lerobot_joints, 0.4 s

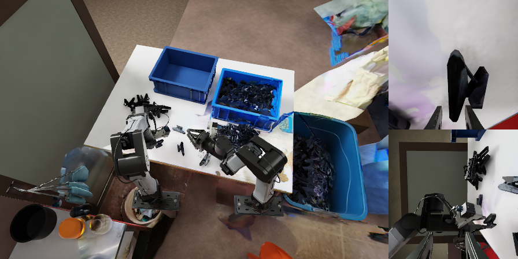R joints 43 106 25 80 -14 90, 281 93 129, 54 84 -2, -3 -1 -100, 39. L joints 13 96 54 -48 -1 73, 261 294 13, -1 1 -100, -86 -50 1, 29. Camera -133 43 959, 46 3 -89, 5 -100 -1
{"right_j1.pos": 43.4, "right_j2.pos": 105.8, "right_j3.pos": 24.6, "right_j4.pos": 79.8, "right_j5.pos": -13.6, "right_j6.pos": 90.4, "right_grip.pos": 42, "left_j1.pos": 13.4, "left_j2.pos": 96.5, "left_j3.pos": 54.1, "left_j4.pos": -48.3, "left_j5.pos": -0.6, "left_j6.pos": 73.1, "left_grip.pos": 32}

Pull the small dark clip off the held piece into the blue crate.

{"right_j1.pos": 43.4, "right_j2.pos": 105.8, "right_j3.pos": 24.6, "right_j4.pos": 79.8, "right_j5.pos": -13.6, "right_j6.pos": 90.4, "right_grip.pos": 41, "left_j1.pos": 13.2, "left_j2.pos": 97.0, "left_j3.pos": 54.4, "left_j4.pos": -48.6, "left_j5.pos": -0.5, "left_j6.pos": 73.0, "left_grip.pos": 26}
